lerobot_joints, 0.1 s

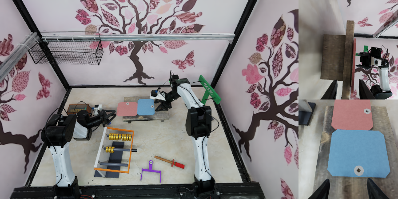R joints 10 136 126 -74 -43 -81, 461 -115 125, -2 69 -73, 100 4 1, 61. L joints -1 125 46 71 58 -85, 438 160 83, 51 -85 -9, 6 -6 100, 35. Camera -124 -51 889, 64 -2 -77, -2 -100 0
{"right_j1.pos": 9.9, "right_j2.pos": 136.0, "right_j3.pos": 126.5, "right_j4.pos": -73.6, "right_j5.pos": -42.8, "right_j6.pos": -80.7, "right_grip.pos": 65, "left_j1.pos": -0.8, "left_j2.pos": 124.8, "left_j3.pos": 46.5, "left_j4.pos": 70.7, "left_j5.pos": 58.3, "left_j6.pos": -85.2, "left_grip.pos": 37}

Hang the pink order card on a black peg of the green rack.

{"right_j1.pos": 9.9, "right_j2.pos": 136.0, "right_j3.pos": 126.5, "right_j4.pos": -73.6, "right_j5.pos": -42.8, "right_j6.pos": -80.7, "right_grip.pos": 64, "left_j1.pos": -3.0, "left_j2.pos": 125.9, "left_j3.pos": 51.1, "left_j4.pos": 67.7, "left_j5.pos": 56.4, "left_j6.pos": -84.1, "left_grip.pos": 36}
